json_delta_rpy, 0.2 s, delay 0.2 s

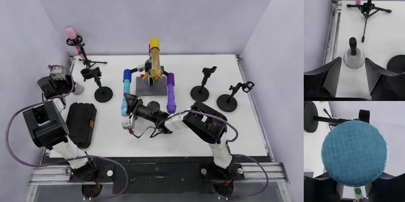R 331 144 169, 44 90 -5, -11 10 99, 34. L 456 474 132, 94 2 -34, 2 -100 0, 50. Camera -157 12 948, 51 1 -86, -1 -100 -1

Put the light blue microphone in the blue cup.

{"right": {"position": {"x": 1.1, "y": -0.1, "z": 6.2}, "rotation": {"roll": -0.2, "pitch": 4.3, "yaw": 0.0}, "grip": 0.00}}
